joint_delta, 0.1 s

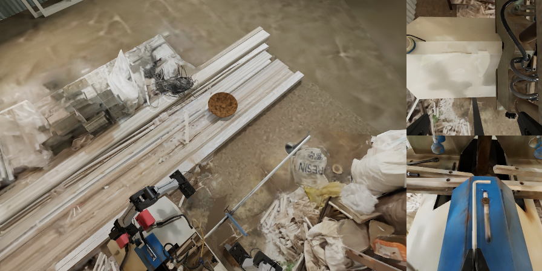R joints 0 132 91 -55 -56 -97, 405 -168 99, -6 83 -55, 100 6 -1, 4. L joints 13 76 97 -85 7 10, 268 350 366, 46 -2 -89, 0 -100 3, 94. Camera 77 8 1524, -27 -32 -91, -76 65 0

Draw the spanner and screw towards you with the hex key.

R500506508496499499496 L500500500500500500501
